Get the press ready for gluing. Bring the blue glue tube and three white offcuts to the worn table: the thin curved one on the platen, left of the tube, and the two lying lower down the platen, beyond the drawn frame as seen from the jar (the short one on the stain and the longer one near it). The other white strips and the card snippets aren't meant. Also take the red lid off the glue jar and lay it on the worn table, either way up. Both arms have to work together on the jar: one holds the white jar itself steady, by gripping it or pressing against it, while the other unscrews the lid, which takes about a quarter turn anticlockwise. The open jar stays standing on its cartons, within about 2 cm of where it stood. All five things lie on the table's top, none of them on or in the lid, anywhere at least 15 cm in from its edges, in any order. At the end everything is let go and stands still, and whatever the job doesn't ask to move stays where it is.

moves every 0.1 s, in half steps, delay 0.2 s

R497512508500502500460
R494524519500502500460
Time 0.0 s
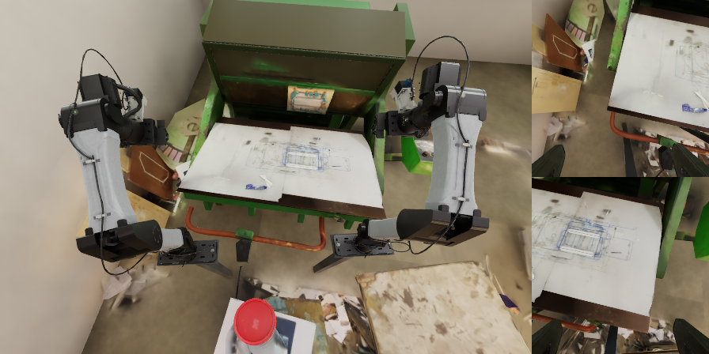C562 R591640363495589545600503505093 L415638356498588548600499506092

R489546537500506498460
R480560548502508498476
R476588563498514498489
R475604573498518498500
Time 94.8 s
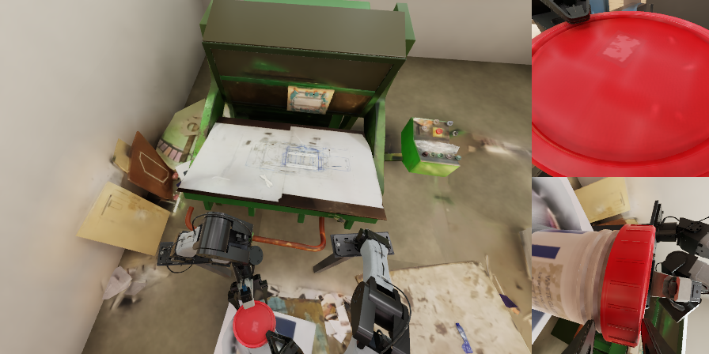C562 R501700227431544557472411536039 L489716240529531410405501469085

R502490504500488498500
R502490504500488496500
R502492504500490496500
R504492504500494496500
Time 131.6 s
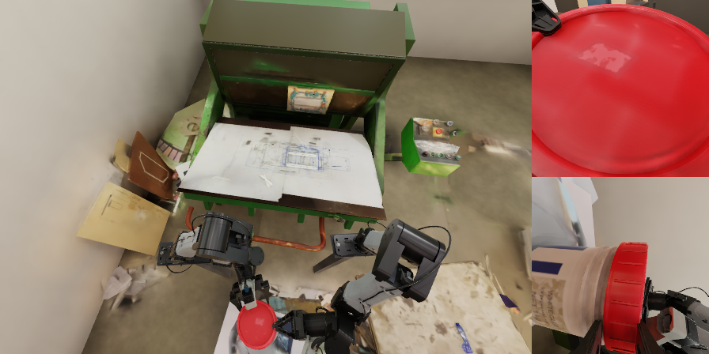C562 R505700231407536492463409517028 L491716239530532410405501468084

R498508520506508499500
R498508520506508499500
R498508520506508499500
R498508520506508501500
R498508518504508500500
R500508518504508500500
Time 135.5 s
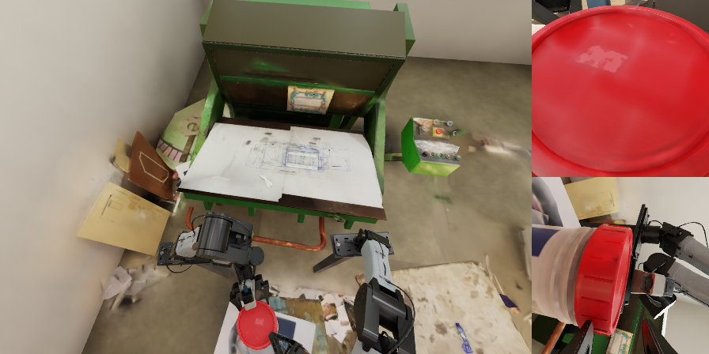C562 R503694227428538559471407524041 L491717239530532410405503469084

R507536485480510496500
R507534485480510496500
R507534485482510496500
R507534485482510496500
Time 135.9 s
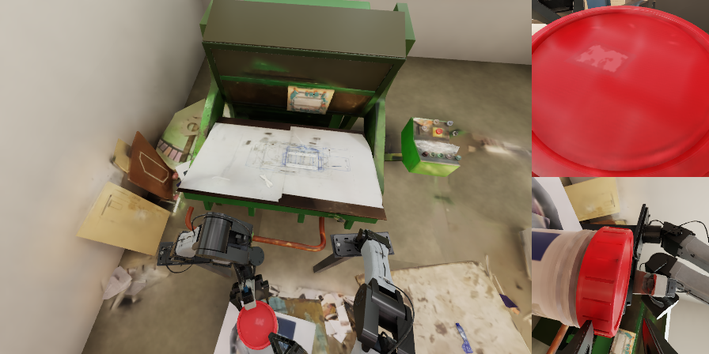C562 R503694227428538559472408526041 L490717239530532410405502469084

R507534485482510496500
R509528489485508495500
R509520493489506495500
R509510493494502497500
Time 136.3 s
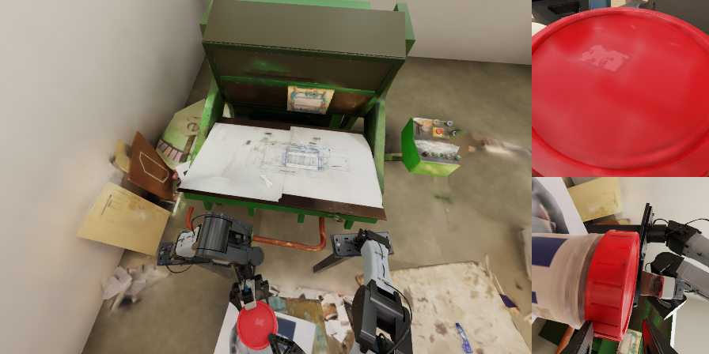C562 R502697226430540559473409531041 L490716239530532410405501468084

R507504493
R507494491
R505492491
R505490491
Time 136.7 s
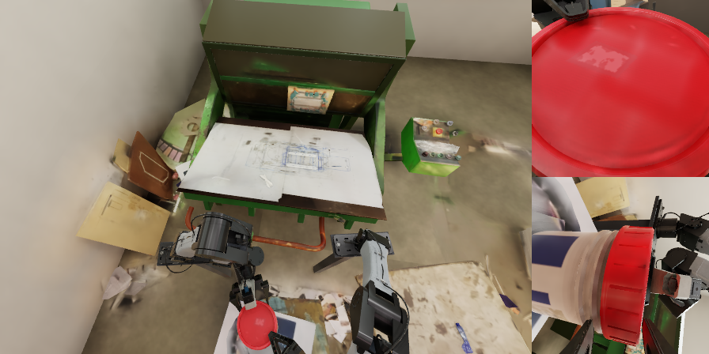C562 R503700226433544560472411535041 L490716239530532410405501468084

R503490494
R501490494
R502490496
R502492496
R502492496
R502492496
R500492498
R500494500
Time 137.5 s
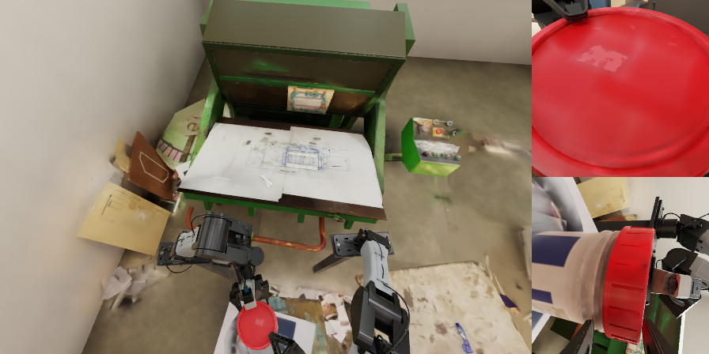C562 R503700226433544559472411535041 L490716239530532410405501468084

R500494500
R500496502
R500496500
R500496502
R500496502
R500496502
R500496502
R500496502
hold
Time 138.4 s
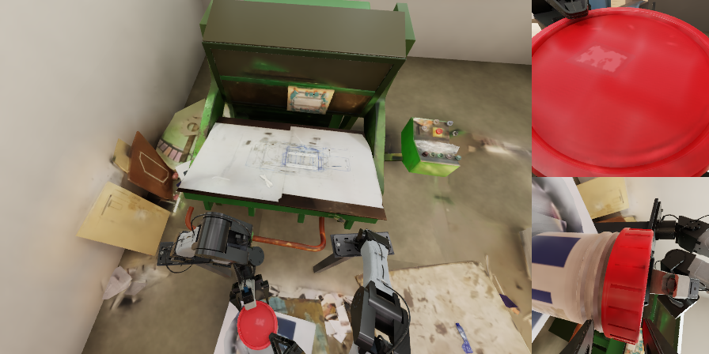C562 R503700226432544559472410534041 L490716239530532410405502469084

hold
hold
hold
hold
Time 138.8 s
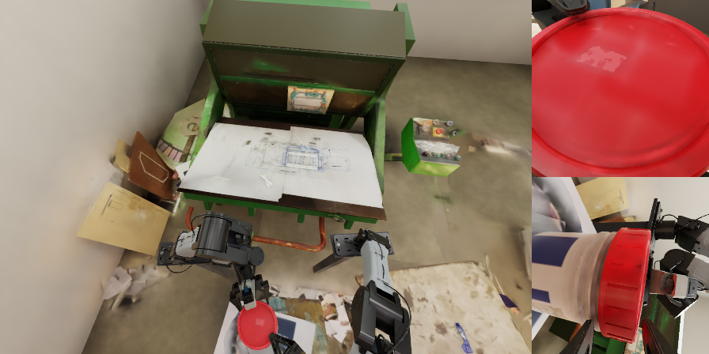C562 R503699226432544559472410535041 L490716239530532410405502469084

R500502500500502498495
R500504498500502498495
R500504498498502500490
R500504496498500500490
R500504496498502500490
R500502498500500500490
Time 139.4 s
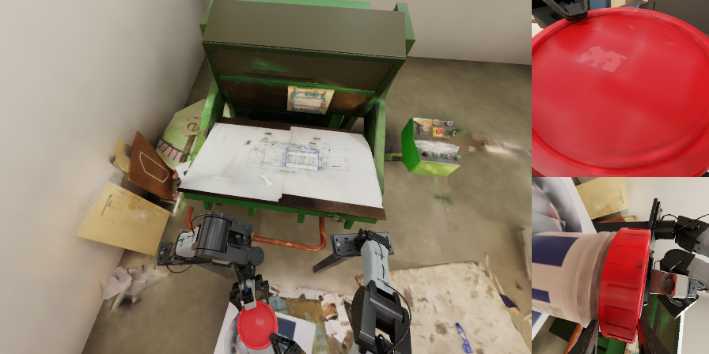C562 R503699226432544559472410535031 L491716239530532410405502469084

R498502498500500500490
R498502498500500500495
R498502498500500500495
R498502498500500500495
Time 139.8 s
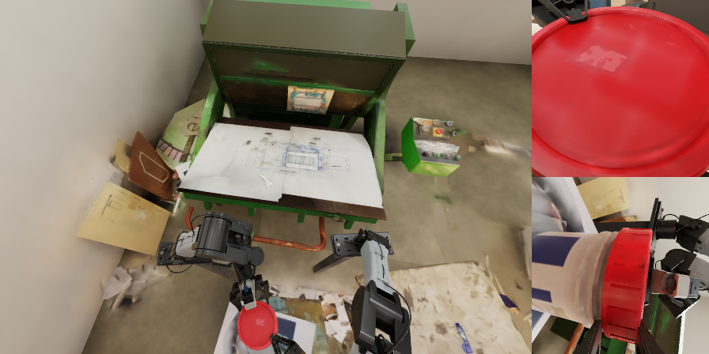C562 R503699226432544559472411535028 L491716239530532410405502469084

R498502498500500500505
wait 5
R498502502 L500502500500498500495
R497502506 L500502500500498500495
R495502513
R496502516 L500502500500498502506
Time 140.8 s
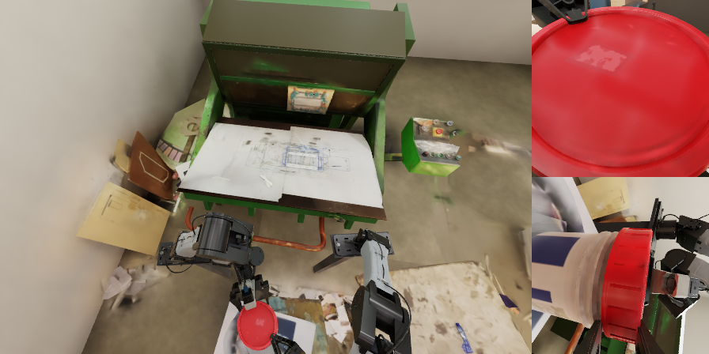C562 R503699226432544559472411535028 L491716239530531410405502469084

R500502518502494500500
R502502520502490500500
R504502524502482502500
R507502527504474502500
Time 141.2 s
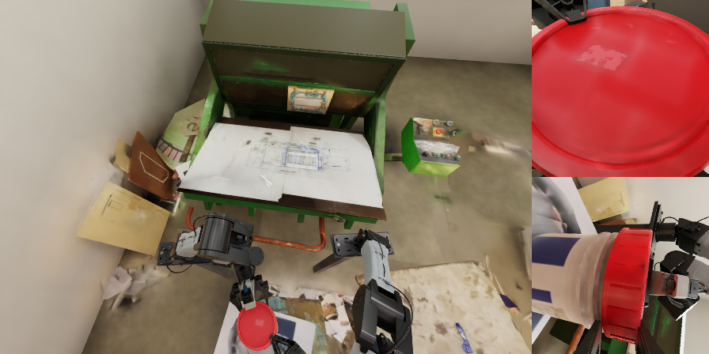C562 R503699226430544556472411535028 L490716239530531410405503469082

R509502531506466501500
R512504537510462499500
R514506543514458497500
R517510549522456494500 L504500502
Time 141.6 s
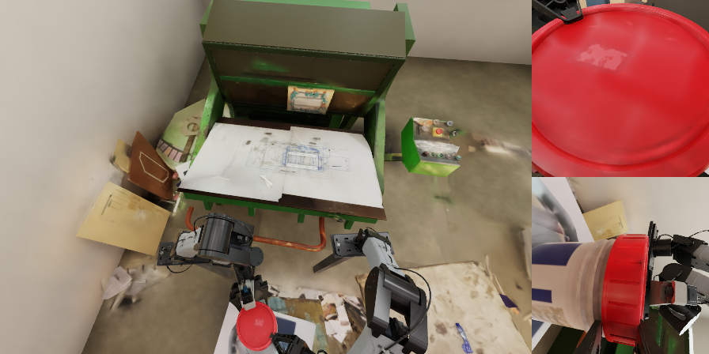C562 R503699226419541541474411537028 L490717239530531410405502469081

R517512549527456491500
R516512545529458491500
R512512541529468491500
R510512537527476493500
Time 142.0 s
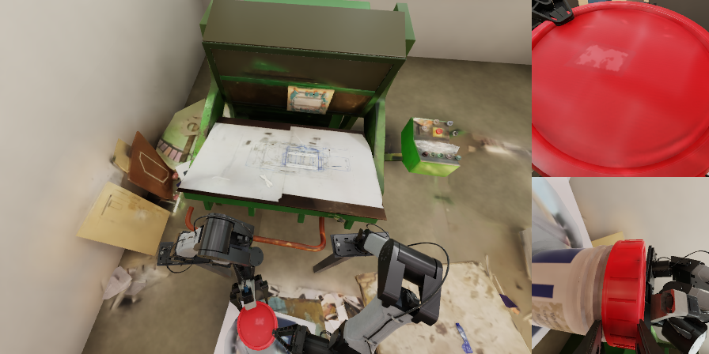C562 R505699228409537520471411535028 L490717239531532410405501468080

R507510533524486494500 L498500500500502500514
R505510532520492494500
R504508526514496495500 L498500500500502500493
R504508524512498497500 L498500500500502500490
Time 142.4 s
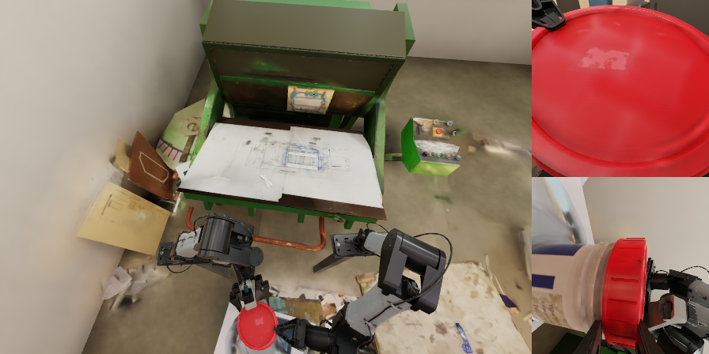C562 R505700230408537511466409525028 L491716239531532410405501468088

R504506524510498497500 L498498500500502500494
R506508524508498497500
R504506522508500497500
R504506516
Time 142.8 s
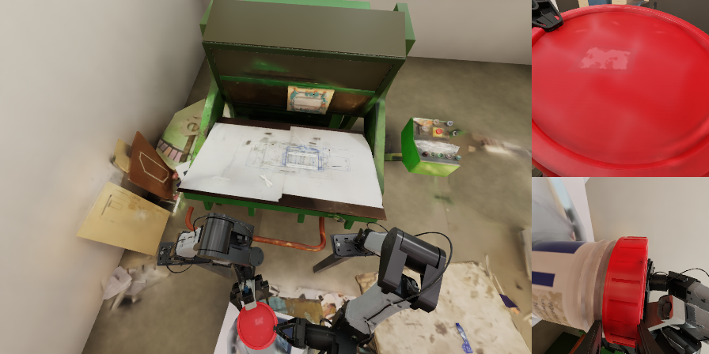C562 R505700231408538510465409522028 L491717239531532410405501468083

R503506510 L498496500500500498506
R501502506500502500505
R500502500498502500505
hold
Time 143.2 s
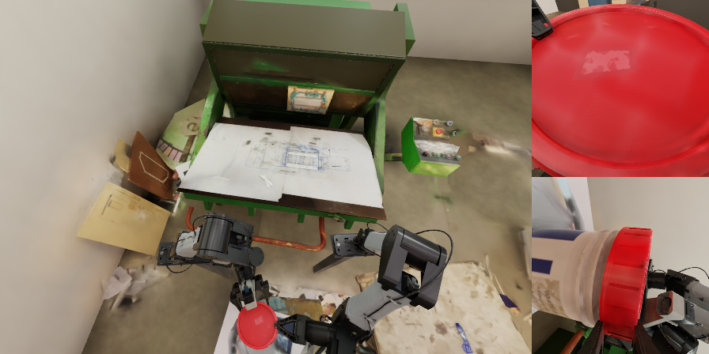C562 R506700233408538512465408518024 L491717239531532410405501468083

hold
R500504498498500498505
R500504498
R500504496
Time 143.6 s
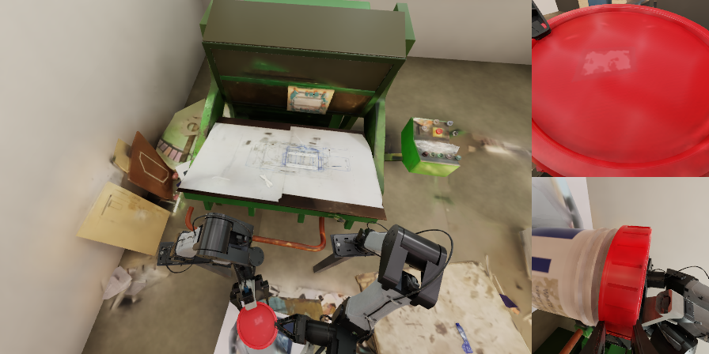C562 R506700233408538512465408518022 L491717239531532411405501468083

R500504496498498498505
R500504496
R500504496
R500506496
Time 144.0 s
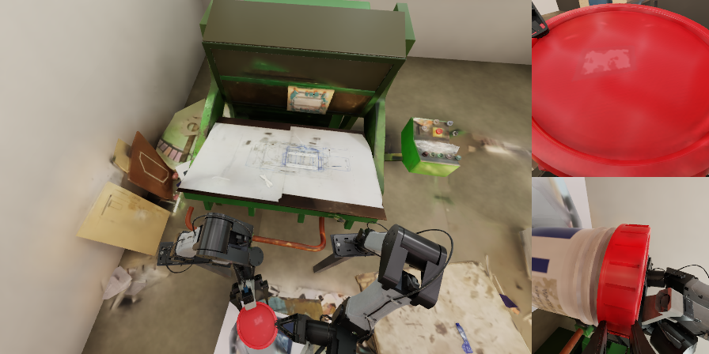C562 R506700233408537513465408519019 L490717239531533411405501467082

R500504496498498498505
R502504500500500498524
R502502504502502500525
R510498499502502502514
R517494490500500502500
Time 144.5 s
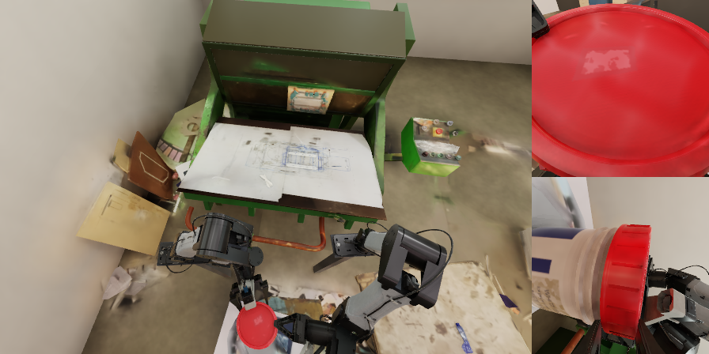C562 R506700234409539512464409519035 L490717239531533411405502467082

R524488478500510502500
R529480463498520502500
R515468442489538507500
R498470436483554510500
